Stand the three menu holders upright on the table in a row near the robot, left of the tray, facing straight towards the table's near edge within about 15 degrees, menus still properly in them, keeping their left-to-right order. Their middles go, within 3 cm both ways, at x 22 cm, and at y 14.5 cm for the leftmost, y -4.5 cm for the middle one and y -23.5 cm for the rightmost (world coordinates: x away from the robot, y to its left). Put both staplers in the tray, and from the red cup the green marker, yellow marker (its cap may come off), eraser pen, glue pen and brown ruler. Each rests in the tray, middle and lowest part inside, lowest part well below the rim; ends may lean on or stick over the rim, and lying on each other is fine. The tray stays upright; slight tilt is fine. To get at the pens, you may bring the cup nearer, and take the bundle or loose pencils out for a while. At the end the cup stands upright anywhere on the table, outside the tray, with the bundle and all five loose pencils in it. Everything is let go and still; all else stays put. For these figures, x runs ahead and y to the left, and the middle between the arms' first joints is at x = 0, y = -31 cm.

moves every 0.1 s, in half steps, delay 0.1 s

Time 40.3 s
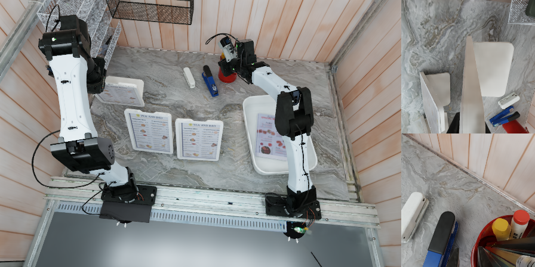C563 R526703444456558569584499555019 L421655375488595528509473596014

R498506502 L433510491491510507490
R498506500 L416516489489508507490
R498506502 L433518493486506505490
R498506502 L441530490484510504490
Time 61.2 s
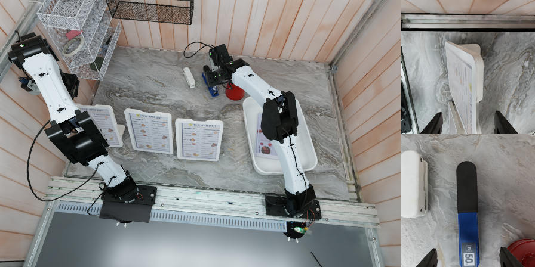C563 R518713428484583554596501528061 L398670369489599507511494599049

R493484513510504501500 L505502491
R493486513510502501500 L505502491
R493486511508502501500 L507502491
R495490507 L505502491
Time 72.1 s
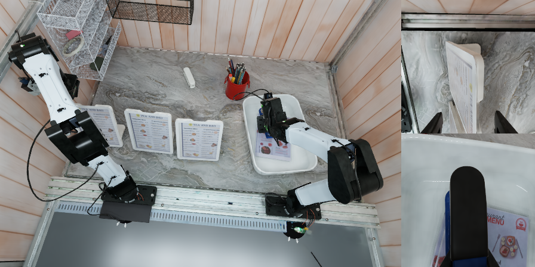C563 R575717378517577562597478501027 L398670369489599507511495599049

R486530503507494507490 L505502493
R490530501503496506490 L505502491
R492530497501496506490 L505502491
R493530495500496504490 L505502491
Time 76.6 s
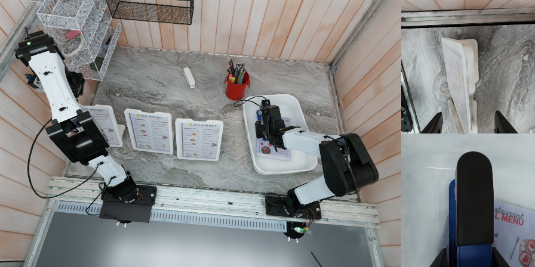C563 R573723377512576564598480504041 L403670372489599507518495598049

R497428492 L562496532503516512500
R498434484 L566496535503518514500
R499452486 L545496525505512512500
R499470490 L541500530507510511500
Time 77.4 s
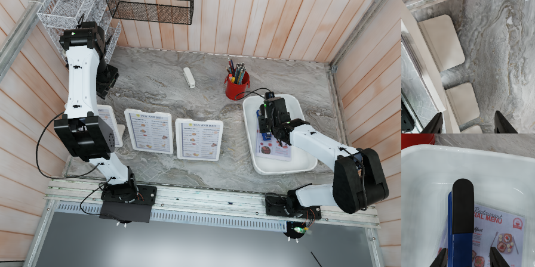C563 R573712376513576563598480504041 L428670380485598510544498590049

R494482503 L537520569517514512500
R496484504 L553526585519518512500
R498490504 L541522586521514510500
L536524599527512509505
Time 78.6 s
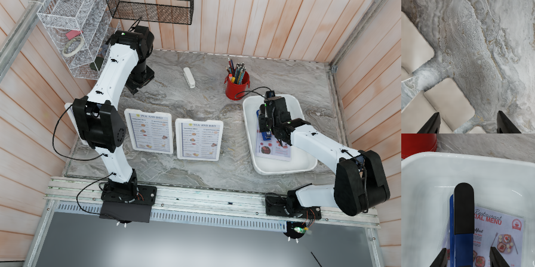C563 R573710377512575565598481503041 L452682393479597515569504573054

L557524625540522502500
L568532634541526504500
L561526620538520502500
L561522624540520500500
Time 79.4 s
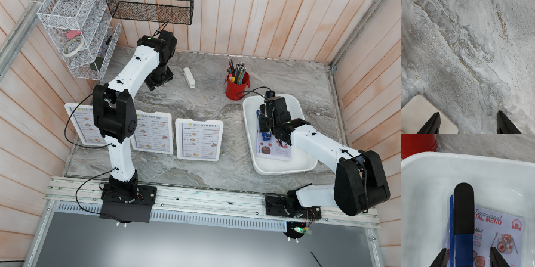C563 R573710377512575565598481503041 L466694406479595523582505556054

L570510627544522497500
L583516636544526497500
L571512619542520496500
L571512619542520496500
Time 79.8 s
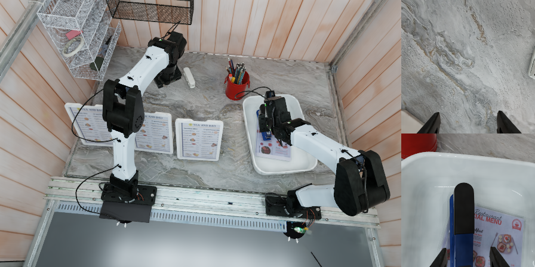C563 R573710377512575565598481503041 L473699413479594528588505547054

L573510623544522495500
L584514632546524495500
L572508617542520494500
L570506611540518494505
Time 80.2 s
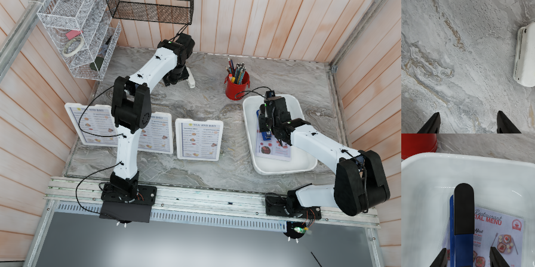C563 R573709377512575565598481503041 L479703418481593532592505540054

L564498608541516492505
L566496610541516492500
L563500602539514492500
L554496593537512492500
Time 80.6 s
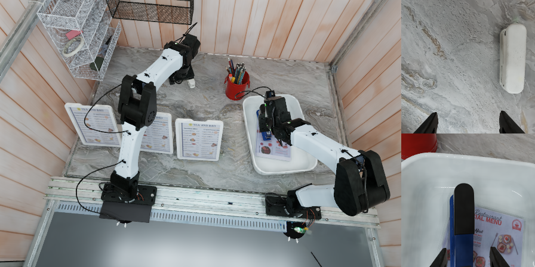C563 R573709377512575565598481503041 L484707423482592536594505533058

L549492587537510492500
L547488586537508490500
L549488587539508490500
L549490587537508490500
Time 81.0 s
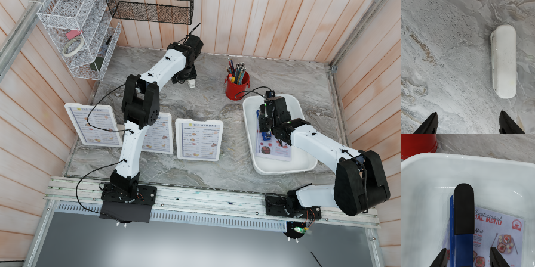C563 R573709377512575565598481503041 L486709426483591538596506529058

L549492585537508490500
L549490585537508490500
L547488582535506490500
L544484578535504488500
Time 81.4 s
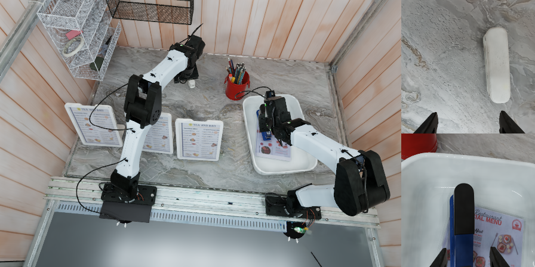C563 R573709377512575565598481503041 L489710428484591539596506526058

L540482574535504488500
L535484569533502489500
L535484569533502489500
L535484569533502489500
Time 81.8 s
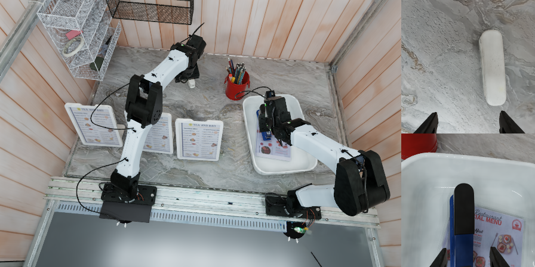C563 R573709377512575565598481503041 L489710429484590540597506525058

L533482567533502489500
L531480563531502489500
L528476557529500489500
L523478550525500489500
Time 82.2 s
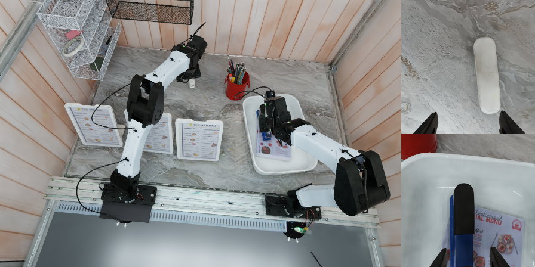C563 R573709377512575565598481503041 L491711432485588545597504525058

L520480540521500490500
L518480534517500490500
L515484527515500492500
L510488519510500495500
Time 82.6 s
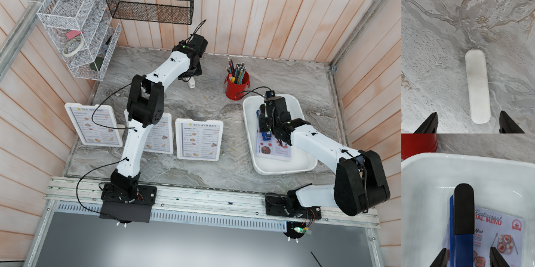C563 R573709377512575565598481503041 L493709436487585550597500525058

L507492511506500495500
L502496504
hold
hold
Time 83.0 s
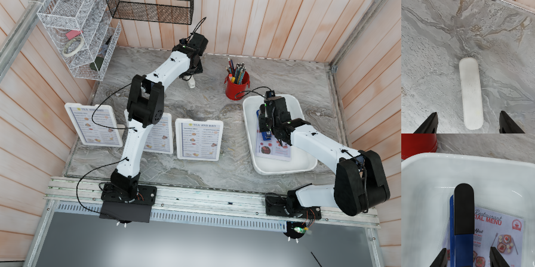C563 R573709377512575565598481503041 L494708437489584553597498525058

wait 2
L505520489510502503500
L512542481523504508500
L509556491521504508500
L510530521524504501500
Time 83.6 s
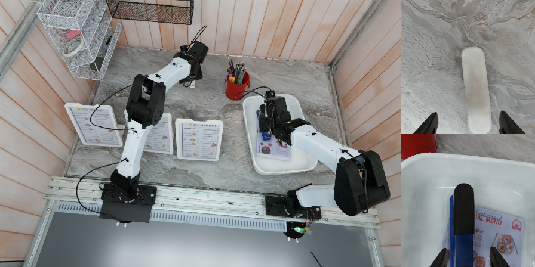C563 R573709377512575565598481503041 L494721432485584553597503523058

L504504556526500495500
L487528554516498500500
L480550542506498503500
L481556534
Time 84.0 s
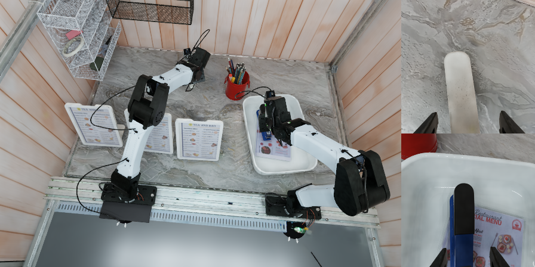C563 R573709377512575565598481503041 L496722439489578561598497521058

L488530523
L494502519
L497488514
L497488510
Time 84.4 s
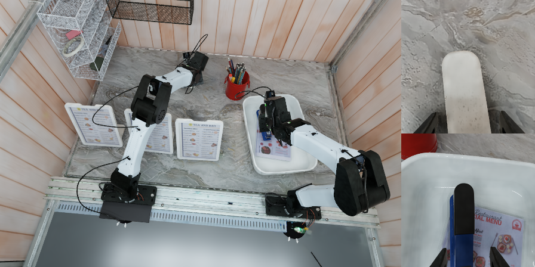C563 R573709377512575565598481503041 L495728441488578561598499521058

L495494507
L494498503
L496498500500498500460
L498498498500498500460
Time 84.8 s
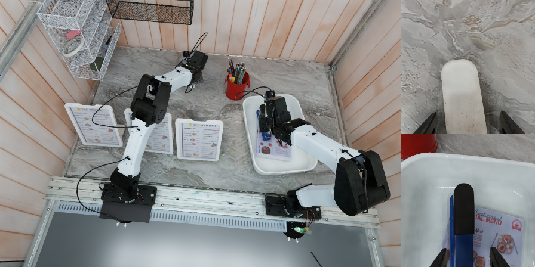C563 R573709377512575565598481503041 L494727442488578562598498521040

L498498498500498500460
L500500498500500500470
L500500498500500500470
L498500498500500500470
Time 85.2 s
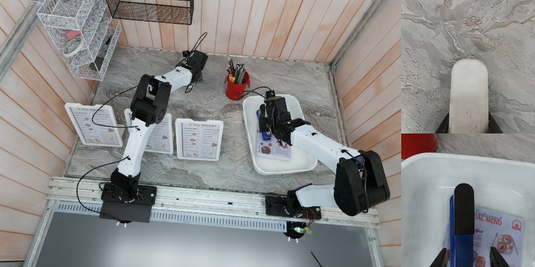C563 R573709377512575565598481503041 L494727442488577562598498521030

L500466498
L500432498
L500404500
L502382502
L500400500
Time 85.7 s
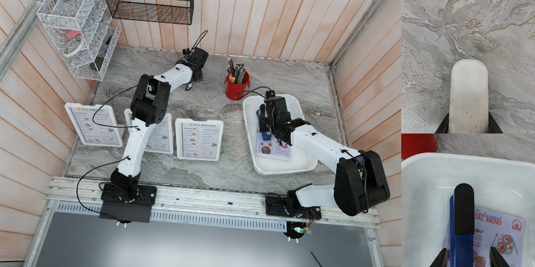C563 R573709377512575565598481503041 L494723442487579560598500522030

L498422496
L497448494
L498460496
L500460498
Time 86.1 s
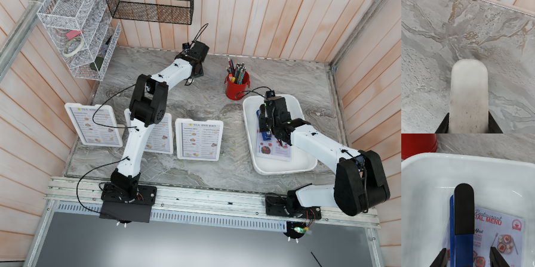C563 R573709377512575565598481503041 L494717442487579560598500522030

L500458502
L502458504506500497490
L502462504506500497490
L502476504
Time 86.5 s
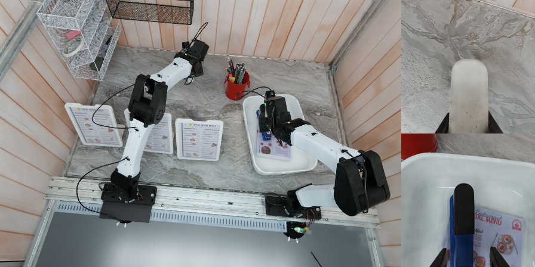C563 R573709377512575565598481503041 L494713442487578561598499522030

L500494500
L500508498
L500510498
L500510500
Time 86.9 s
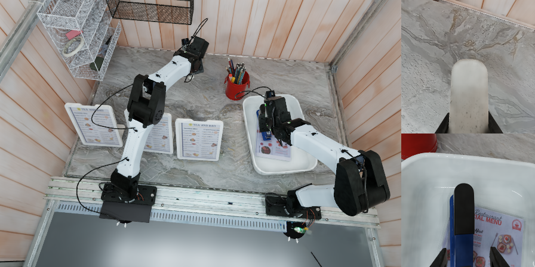C563 R573709377512575565598481503041 L494711442488577562598498522030

L500510500
L500510500
L500508500
L500508500
L500508500
L500508500
L500508500
L500508500
L500508500
L500508500
L500508500
L500508500
R522482498502504504500 L516494480500504500490
R546462495505508508500 L532480458500506500490
R560446494505510512500 L538470444500508500490
R563438491507510511500 L553446430504512498490
R557440490505508512500 L555422428508512495490
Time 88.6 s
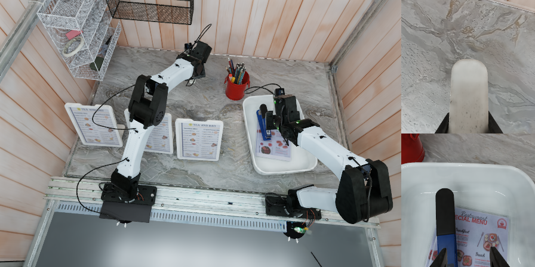C563 R580704377514573567599484496041 L498714437487579560598502518030

R555434492507506511500 L551414430510510495490
R538442496507502509500 L533430448508504495490
R538440496509502509500 L530444445504504496490
R542438496509502509500 L530454437500504498490
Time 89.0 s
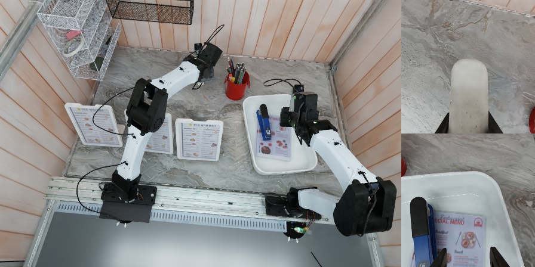C563 R591696375516571568599489488041 L508704427494577564599499511030

R552430495511504511500 L534452424500506498490
R540436498511502509500 L530452437502506498490
R534436496513500507500 L532446436502506498490
R538436496513500507500 L532446436502506498490
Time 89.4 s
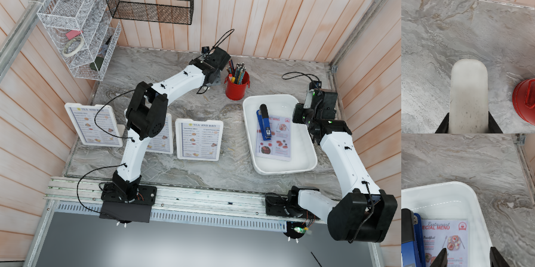C563 R600689375518569570598493481042 L515700418497577564600500505030

R550428495515502507500 L535448428502506498490
R540434498515502505500 L530452439502504496490
R530438499514498503500 L532452436504506496490
R528442499512498503500 L531456434502506498490
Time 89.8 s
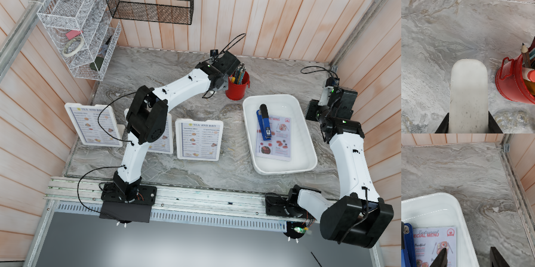C563 R609682374521565573597496476042 L521696410500577564600500500030

R538434498514500503500 L537458428502506498490
R530440499514500501500 L530462439
R510456501510496501500 L534462440504506496490
R494472503506492501500 L536460442504504496490
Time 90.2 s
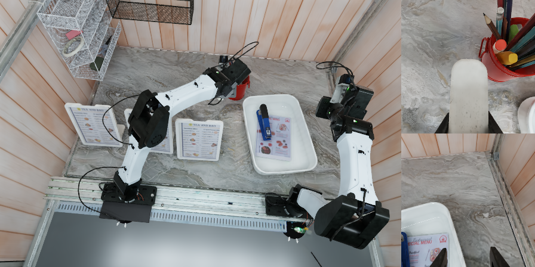C563 R616676373523562575596498472042 L529695399503578563600501494030

R490474503506492499500 L546456437505506493490
R492474503506494499500 L539456446505504493490
R494474503506494499500 L541464448505506493490
R496474502506496499500 L541474448504504496490
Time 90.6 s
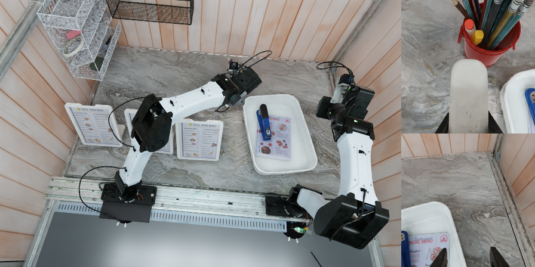C563 R615676373522562575596498473042 L536693392507577564599501489030

R496476502506496499500 L550478442504506496490
R496484500 L543482451504504496490
R498494500 L545502453502506498490
L546522455500504502490
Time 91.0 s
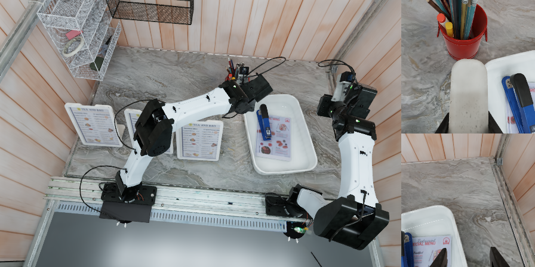C563 R614673374520560577597499476042 L546689382513575565598498483030

L555530450498506504490
L546524457
L546524455500506502490
L544524457500506500490
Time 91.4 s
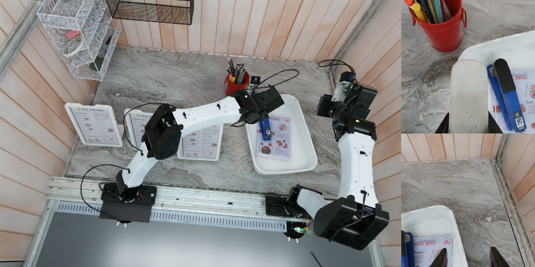C563 R614673374520560577597499476042 L554693375516575564597499478030

L554528454502506500490
L548524461
L552528460502506500490
L554528462502506498490
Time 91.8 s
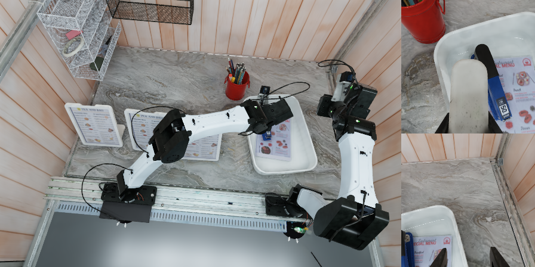C563 R614673374520560577597499476042 L561697369518575564596499473030

L562530459502506498490
L549526465
L550528461502506500490
L548528459502506500490
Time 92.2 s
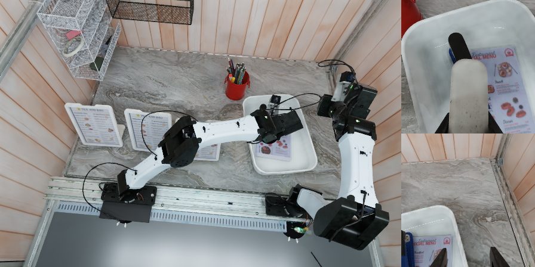C563 R614673374520560577597499476042 L572702362522574563595499468030

L560532454502506500490
L542530461
L536544462500504504490
L527554467501504506490
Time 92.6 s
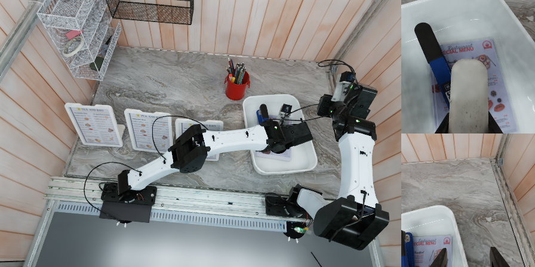C563 R614673374520560577597499476042 L581706355527573563593497463030

L529556473
L522560478
L512554485500500502490
L503544492
